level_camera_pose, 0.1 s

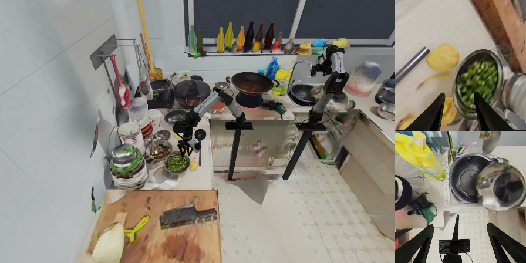R 934 710 1436, 2 89 45, 100 0 -4, 92. L -78 948 830, -11 83 -55, -68 -46 -57, 53. Camera 1019, 0 67 74, 100 1 0
R734677609502589545600500496092 L481737457489583445432454443053

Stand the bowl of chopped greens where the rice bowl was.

L482739457489584448431456443053
